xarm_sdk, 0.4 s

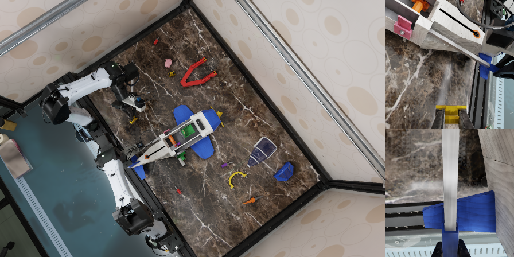R 45 70 89, 1 2 -100, -9 -100 -2, 13. L 190 193 164, -17 -72 -67, -87 -20 45, 14. Camera 262 -157 1346, 9 12 -99, 81 -59 0
right.set_servo_cartesian([44.7, 70.1, 89.1, -179.1, -0.6, -5.1])
right.set_gripper_position(116)
left.set_servo_cartesian([190.4, 192.8, 164.3, 146.0, -36.5, -55.0])
left.set_gripper_position(127)

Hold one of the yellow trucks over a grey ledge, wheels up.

right.set_servo_cartesian([58.3, 74.7, 94.7, -178.2, -0.7, -5.0])
right.set_gripper_position(81)
left.set_servo_cartesian([190.4, 192.8, 164.3, 146.0, -36.5, -54.9])
left.set_gripper_position(0)
